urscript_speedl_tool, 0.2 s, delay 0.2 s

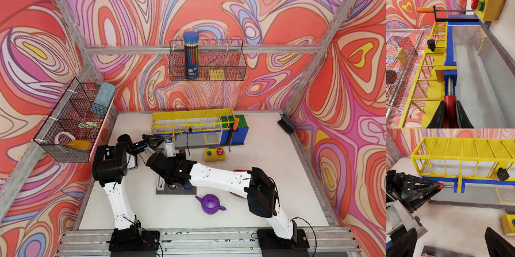R -102 689 437, -15 46 88, 99 0 17, 80. L -162 754 553, 90 1 44, -1 100 -1, 16. Camera 891, 0 77 64, 100 0 0

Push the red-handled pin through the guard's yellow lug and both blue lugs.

speedl(in_tool([0.000, 0.000, 0.000, 0.00, 0.00, 0.00]), a=5) # right
rq_move(31) # right
speedl(in_tool([0.011, 0.000, 0.030, 0.00, 0.00, 0.00]), a=5) # left
rq_move(225) # left
